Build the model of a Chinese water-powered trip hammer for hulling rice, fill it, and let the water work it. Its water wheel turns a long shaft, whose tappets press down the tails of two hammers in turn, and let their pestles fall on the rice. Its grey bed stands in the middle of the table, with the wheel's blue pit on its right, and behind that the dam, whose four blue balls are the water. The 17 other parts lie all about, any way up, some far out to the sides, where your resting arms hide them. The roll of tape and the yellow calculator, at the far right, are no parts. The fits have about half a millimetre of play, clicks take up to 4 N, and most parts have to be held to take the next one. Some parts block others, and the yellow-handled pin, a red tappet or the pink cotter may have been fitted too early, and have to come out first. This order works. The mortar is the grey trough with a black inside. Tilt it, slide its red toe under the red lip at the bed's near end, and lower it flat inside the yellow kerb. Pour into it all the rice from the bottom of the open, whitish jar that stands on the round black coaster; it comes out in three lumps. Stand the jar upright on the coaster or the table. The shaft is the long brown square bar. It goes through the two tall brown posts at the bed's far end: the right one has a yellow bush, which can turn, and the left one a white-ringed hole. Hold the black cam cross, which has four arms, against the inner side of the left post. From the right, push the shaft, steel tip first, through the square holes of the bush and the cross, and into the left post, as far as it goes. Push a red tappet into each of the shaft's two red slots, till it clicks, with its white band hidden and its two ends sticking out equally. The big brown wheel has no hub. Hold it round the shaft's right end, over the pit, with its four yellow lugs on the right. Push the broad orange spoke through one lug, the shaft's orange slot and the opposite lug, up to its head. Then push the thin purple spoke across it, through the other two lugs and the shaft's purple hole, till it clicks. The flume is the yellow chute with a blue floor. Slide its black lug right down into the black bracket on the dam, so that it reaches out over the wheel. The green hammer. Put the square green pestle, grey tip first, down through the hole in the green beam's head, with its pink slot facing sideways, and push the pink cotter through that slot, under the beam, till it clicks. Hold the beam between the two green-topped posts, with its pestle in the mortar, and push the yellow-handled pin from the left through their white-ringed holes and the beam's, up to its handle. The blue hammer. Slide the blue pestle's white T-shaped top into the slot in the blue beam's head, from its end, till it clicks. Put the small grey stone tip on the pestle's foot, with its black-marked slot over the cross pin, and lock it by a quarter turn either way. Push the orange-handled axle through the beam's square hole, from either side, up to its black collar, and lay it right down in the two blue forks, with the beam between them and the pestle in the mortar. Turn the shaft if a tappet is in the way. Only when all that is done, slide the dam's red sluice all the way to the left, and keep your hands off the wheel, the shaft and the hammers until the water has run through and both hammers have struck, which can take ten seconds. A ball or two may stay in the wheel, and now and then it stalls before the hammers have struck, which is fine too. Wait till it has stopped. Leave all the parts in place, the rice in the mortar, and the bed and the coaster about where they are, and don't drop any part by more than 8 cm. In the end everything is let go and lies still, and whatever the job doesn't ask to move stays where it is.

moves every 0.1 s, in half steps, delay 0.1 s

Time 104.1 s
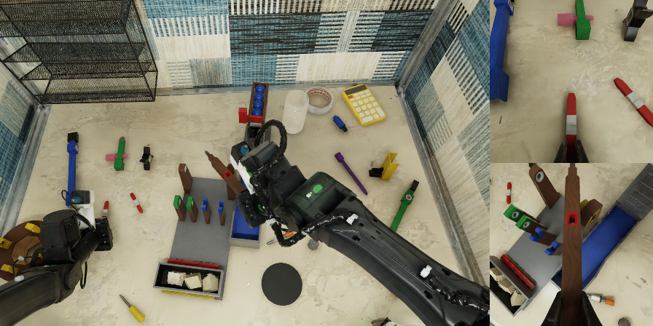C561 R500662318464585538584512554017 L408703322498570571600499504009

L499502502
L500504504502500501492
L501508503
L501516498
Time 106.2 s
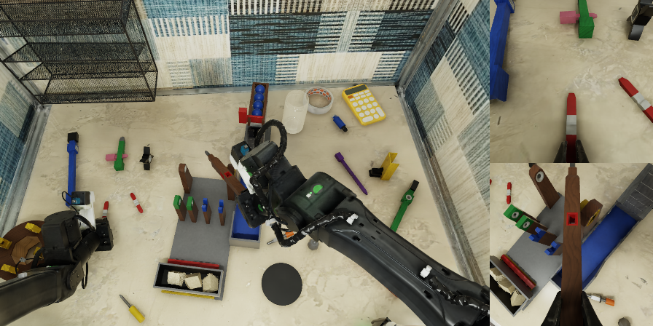C561 R500662318464585538584512554017 L407705323497569572600499505009

L502504494
L501504496498500499514
L501504496498500499508
L501504496498500499506
L498504495
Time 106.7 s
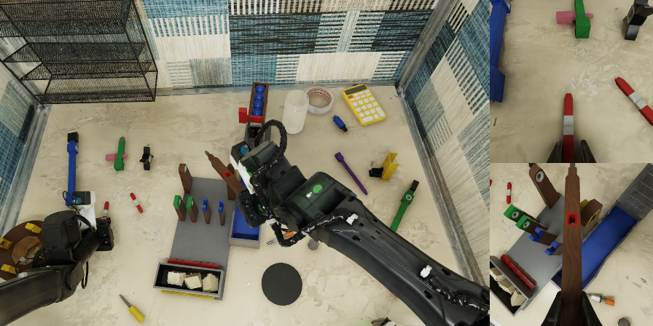C561 R500662318464585538584512554017 L408705323499569572600498504018

L498504495
L498504495
L498504495
L501504475491498501500
L502504454485498501500
L509470459493500502500
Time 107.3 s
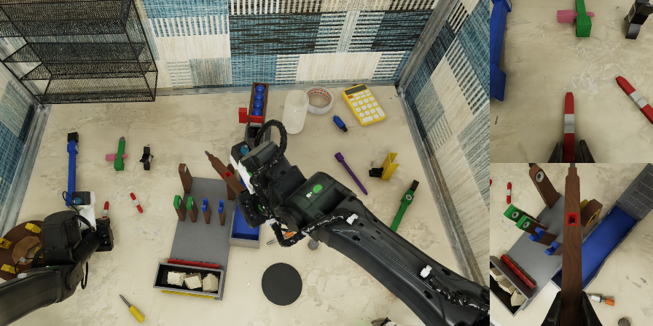C561 R500662318464585538584512554017 L408705322498571571600499504017

L517436477504500501500
L528434523510504502510
L537446563511506500510
L539458589509506499506
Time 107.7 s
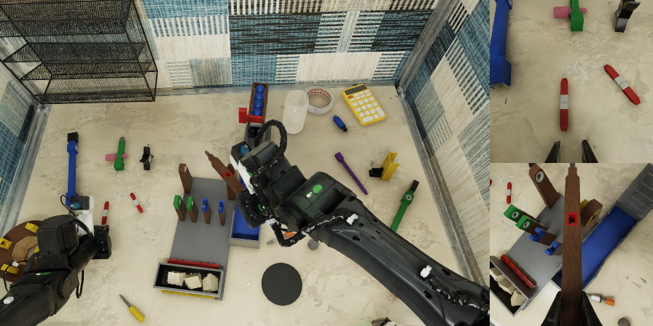C561 R500662318464585538584512554017 L410700317499574568600500502024

L529460577513504499500
L531456582515504499508
L536456588513504499508
L544454600511508498500
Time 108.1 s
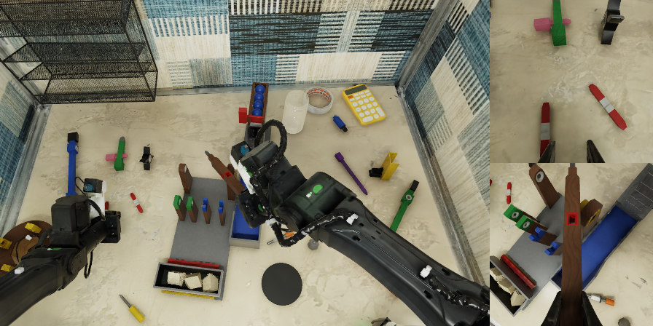C561 R500662318464585538584512554017 L415699326502576565600500497032

L547450605514508497500
L544452600514506497500
L542458588514506497500
L536460575513504499500
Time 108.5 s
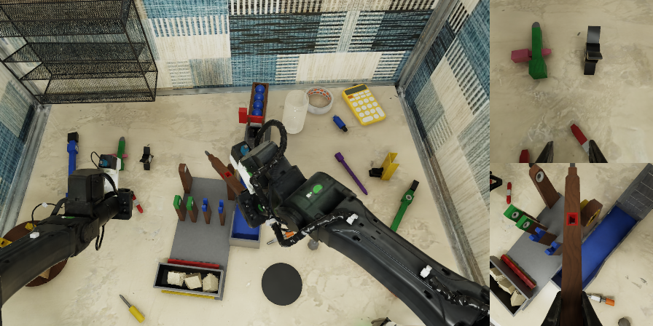C561 R500662318464585538584512554017 L422696339505576565600500492034

L530462564514504497500
L525462560514502497500
L522462555516502497500
L522462551516502497500
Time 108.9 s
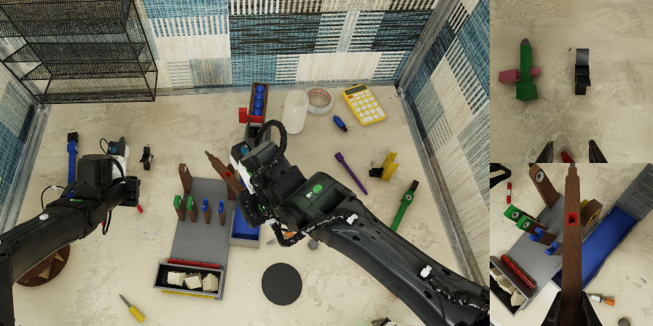C561 R500662318464585538584512554017 L425695346507576564599500489034

L521462546516502497500
L519462546516502497500
L519464546517502495500
L519464546517502495500
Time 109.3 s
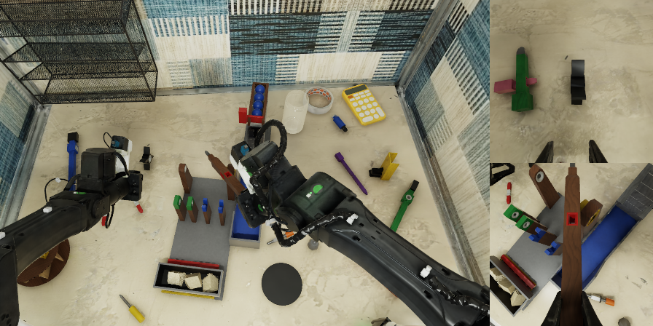C561 R500662318464585538584512554017 L426694349507576564599500488034

L521464542517502495500
L520464537517502495500
L517464534517502495500
L516466532516502497500
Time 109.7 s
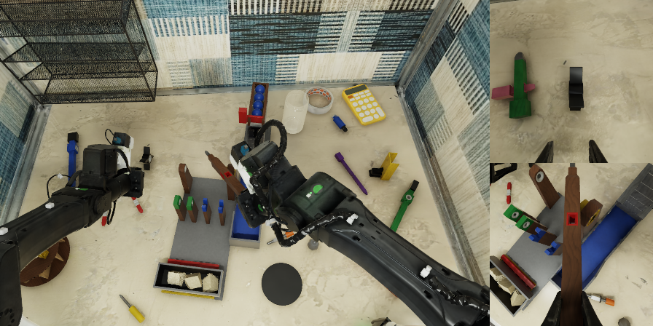C561 R500662318464585538584512554017 L427694351508576564599500488034

L514466531516500497500
L514466531516500497500
L514466531517500495500
L510470529516500497500
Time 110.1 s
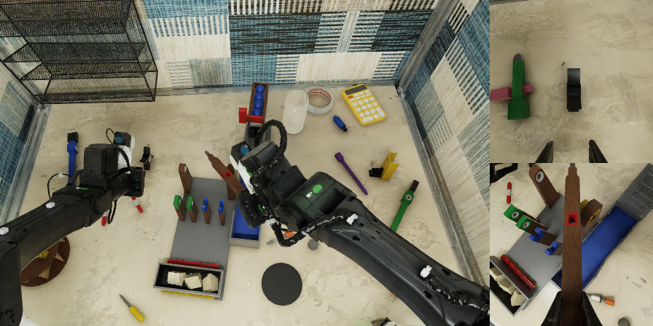C561 R500662318464585538584512554017 L428693351508576565599500487034

L506476524512500496500
L503486514509498499500
L502492507
hold
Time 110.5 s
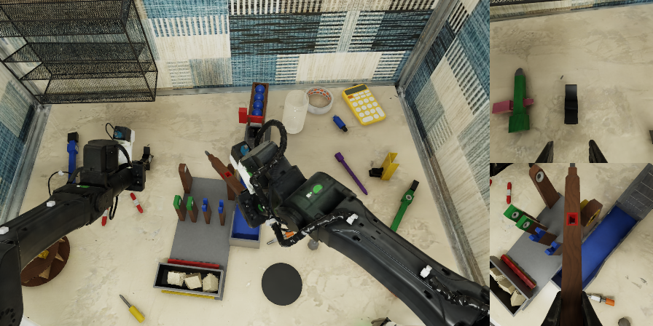C561 R500662318464585538584512554017 L429690355509572569599500487034

hold
L499502497
L497504497
L499504497
L499504497
L499504497
L499504497
L499504497
L499504497
L499504497
L499504497
L499504497
L499504497
L499504497
L500514511
L502522522501500498500
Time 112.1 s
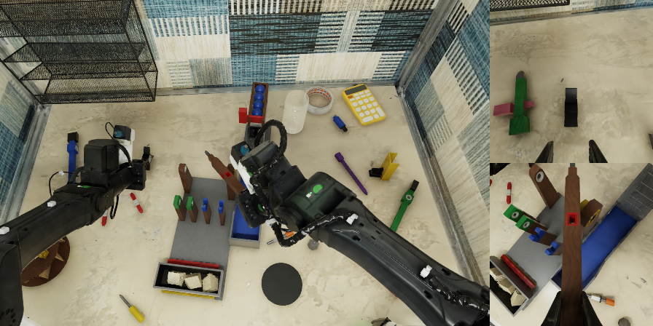C561 R500662318464585538584512554017 L429689355509571570599500488034

L503524531
L506508536507500498500
L508486537511500498500
L506480534511500498500
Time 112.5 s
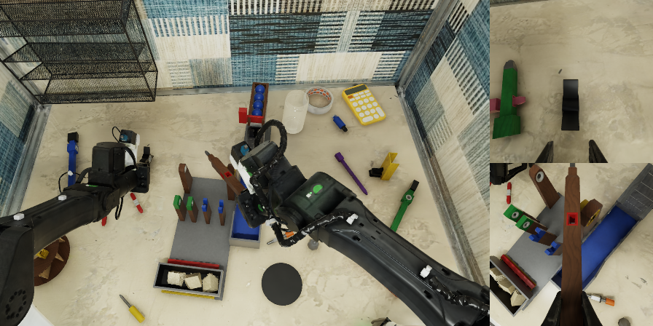C561 R500662318464585538584512554017 L429697356508574567599500488034

L503484531510500497500
L502492529507500498500
L504498525
L504498525504500500500
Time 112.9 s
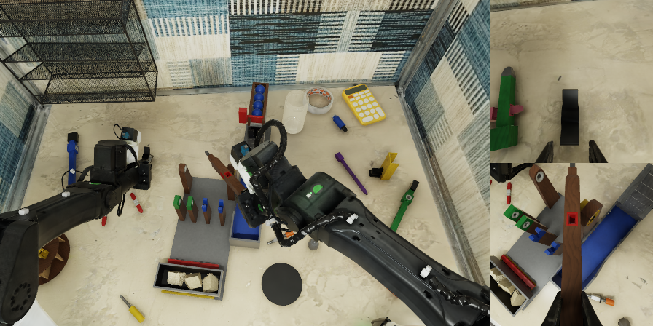C561 R500662318464585538584512554017 L430698359508573568599500488034

L504494525
L502486522
L501482520507500498500
L502482518507500498500
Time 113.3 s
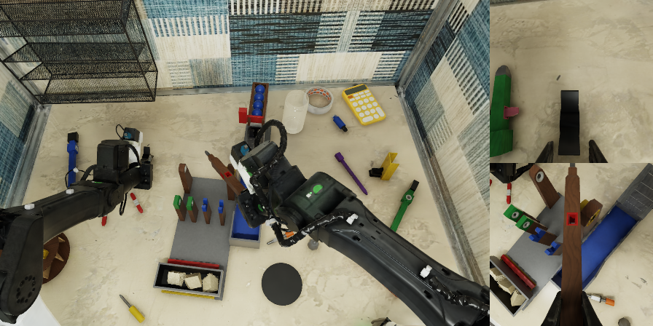C561 R500662318464585538584512554017 L430700360508573567599500488034

L502482518507500498500
L502482518505500498500
L501484513
L502492507
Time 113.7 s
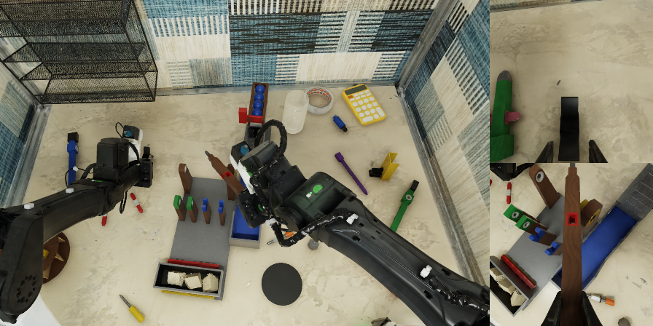C561 R500662318464585538584512554017 L430698361508572569599500488034

hold
hold
L501502498500500500466
L501502498500500500466
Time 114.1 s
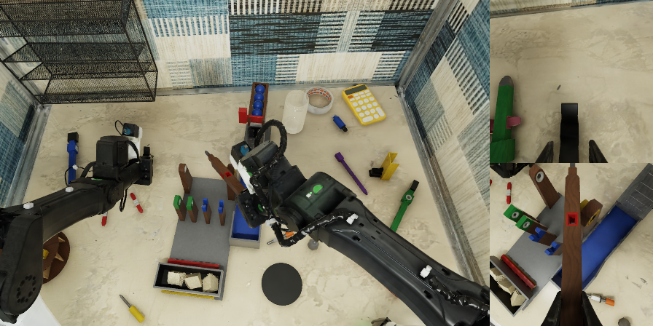C561 R500662318464585538584512554017 L430697362508571570599500488025

L501502498500500500486
L501502498500500500486
L501502498500500500486
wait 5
L499504497
L499504497
L499504497
hold
hold
hold
R521494495512490496490 L499482487491500501490
R542486490523480489490 L499464474484500503490
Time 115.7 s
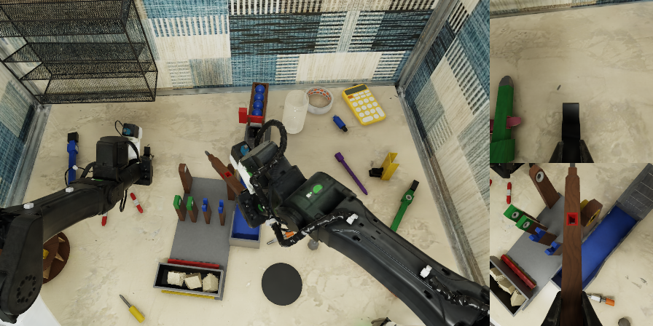C561 R500662318464585538583512554017 L430697362509571570599500488016

R559480479533474487490 L509438463478498502490
R567470476537472486490 L518416458475496504490
R558472481535474487490 L522406463482494504490
R555478484533476487490 L531404462483496505490
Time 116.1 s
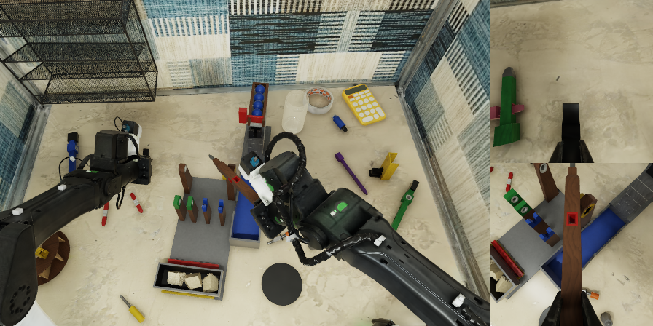C561 R508659314463582544577501564017 L432692358508578562599499489016

R553488483532476484490 L533412457481494506490
R556490480532476484490 L534414453479494505490
R541490487524482487490 L521432461485494505490
R538486489523482489490 L522430459485494505490
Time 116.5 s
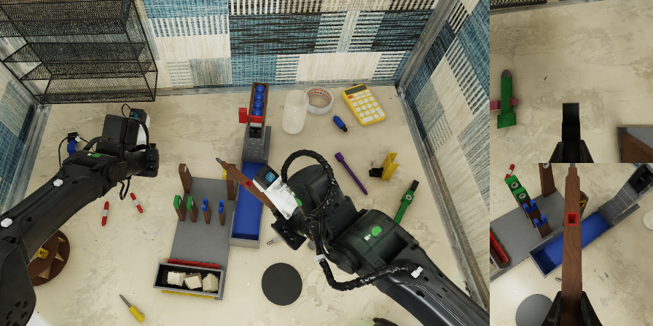C561 R516656311462577551569487571017 L439681355507582556599500488016

R538490484525480490490 L525428456485492505490
R547492477526476488490 L537412458485494505490
R533492480521480491490 L528428465490494505490
R529488485522478493490 L532448461483494505490
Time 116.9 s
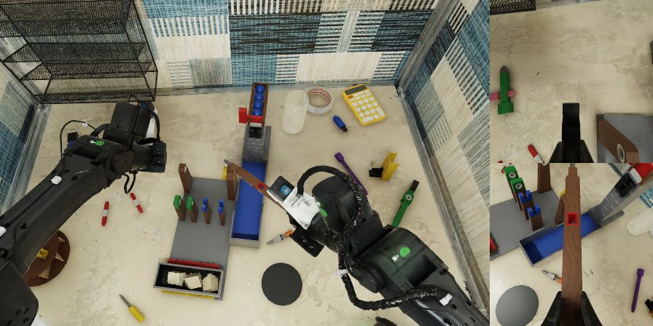C561 R523654309461572557563476573017 L446671352506585552599499489016

R530498481521478491490 L537470452476494506490
R542502479523478489490 L555470450474494507490
R526496482519480494490 L541478458480496508490
R520500492519478494490 L542486462485498507490
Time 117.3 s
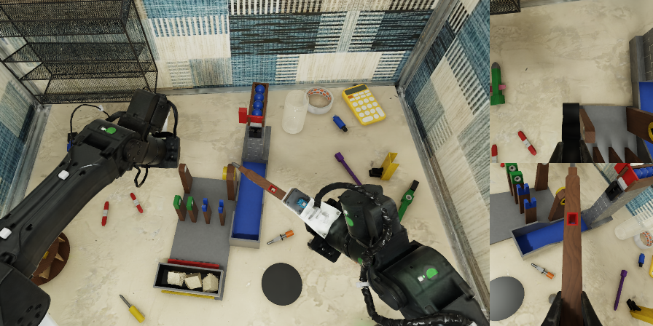C561 R529652307460567562557465574017 L456664348507588546599498489016

R519510501520478492490 L543492469487498506490
R526516505525478490490 L559488479490500505490
R512506502522480493490 L547486483492500504490
R511514517528474493490 L521506489497500503490
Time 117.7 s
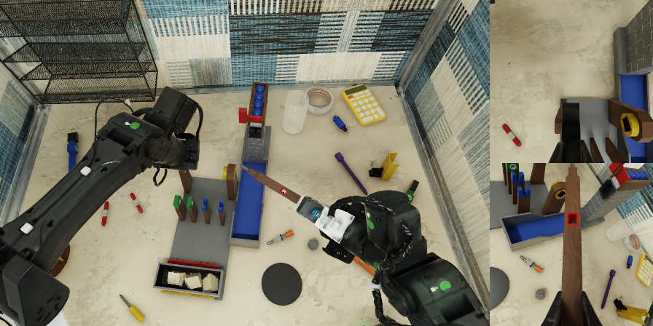C561 R535654308459564566552457574017 L466664345507591541599498487016

R515530535533472491490 L497528497499496502490
R520550550536468488490 L483546500
R511548557542462486490 L478548501
R493520548540464489490 L481522506
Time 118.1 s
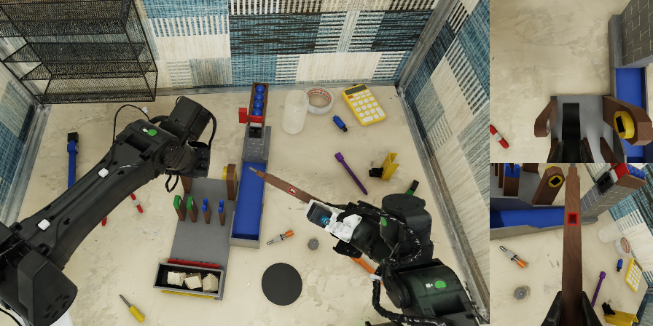C561 R541661313458558569543446572017 L469671343507592538599499486016

R491520552542462490490 L479506505504496501490
R496522556547462489490 L478500502
R500514547541468492490 L479498499501498503490
R502520548542468490490 L479494494
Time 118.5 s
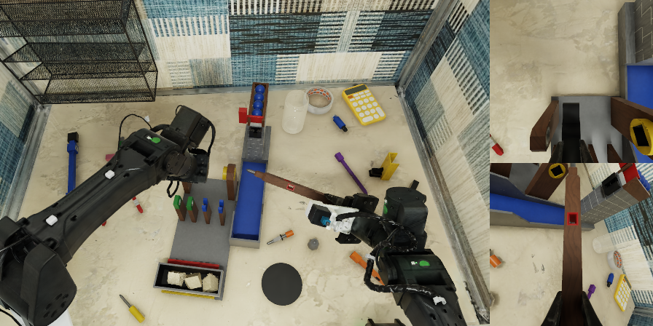C561 R543669321451552570530435569017 L467678343506593537599499487016

R499516549547464488490 L485476499
R499514542542470490490 L487476500
R499516538540470489490 L487476500
R496504535541472492490 L487476500
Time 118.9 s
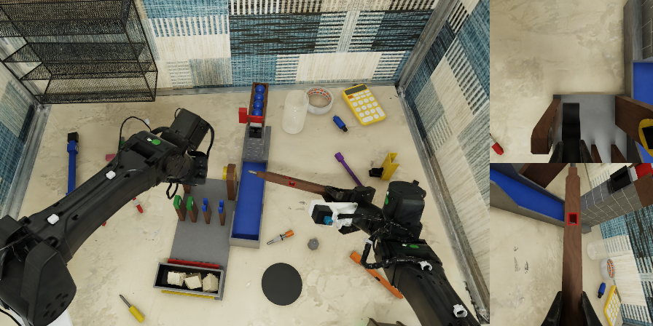C561 R545676329446545571519424562017 L467679343505593537599499487016

R498506533539474493490 L488476498
R497508525533478493490 L490476498
R485500512525482495490 L494478498
R476494502518486498490 L497484501
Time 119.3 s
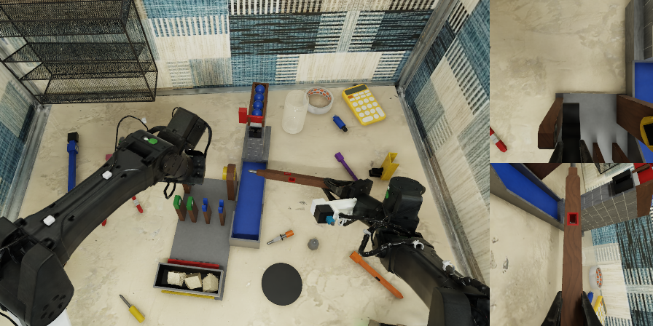C561 R546679336441537572511415552017 L465677343505593537599500488016

R472494496511488500490 L499494502
R470504493504490501490
R471512491499492502490
R475514493
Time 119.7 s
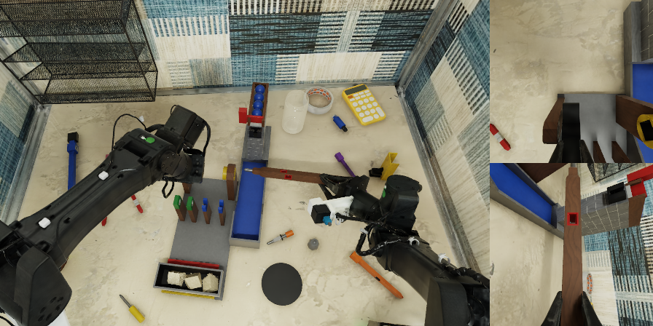C561 R543677337438533572507412547017 L465676343505592538599500488016

R479512492
R488512493
R495514492
R497514490495500502490
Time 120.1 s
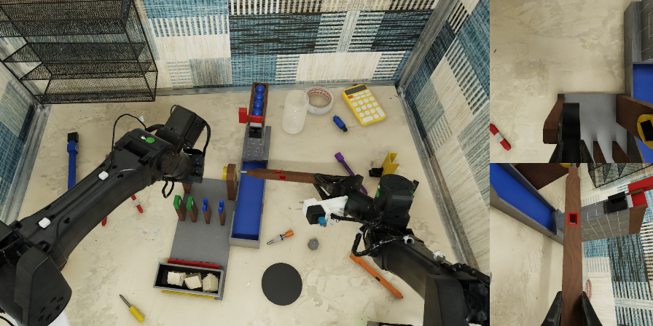C561 R540677337437532571506411545017 L465676343504592538599500488016

R497514490495500502490
R495516490493500502490
R497516490493500502490
R497514490495500502490
R496510492
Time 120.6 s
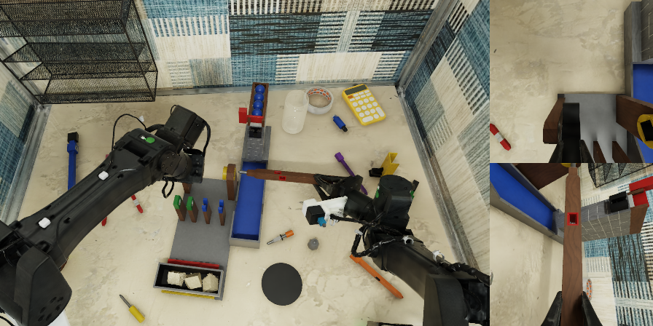C561 R540678337437532571506411546017 L465676343504592538599500488016

R498506495
hold
hold
hold
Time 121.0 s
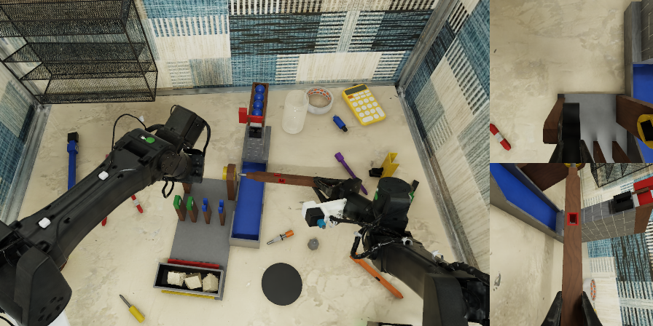C561 R540679336437533570507412548017 L465676343504592538599500488016

hold
hold
R490500505500502500490 L497500503
R479500511501506498490 L494500504503500499490
R464500512501506498490 L494500504
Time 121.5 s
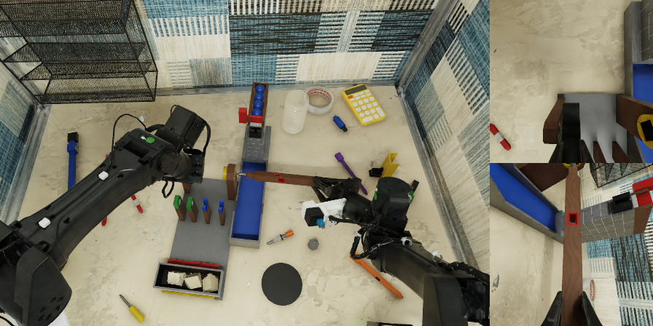C561 R539679336437533570507412547017 L465676343505592538599500488016

R459498513500506500490 L494500504
R476496513500508500490 L494502500
R482496513500508500490 L492502499
R482496513503506499490 L492502497
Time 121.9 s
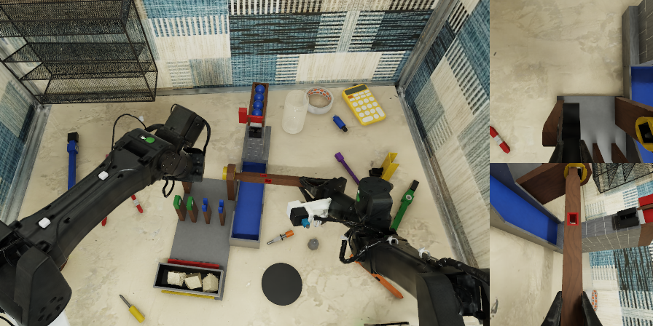C561 R532680337437534570506413548017 L465675344505592539599500488016

R479494511 L492502497
R481494512 L492502497
R483494511 L495500496
R486494510 L497496497
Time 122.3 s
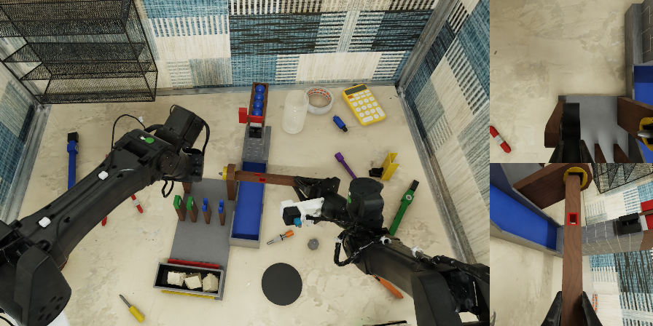C561 R528680337438534571507412548017 L465676344505592539599500488016

R484494509500500500490 L498496499
R482496508
R480498508501498498490
R483498506
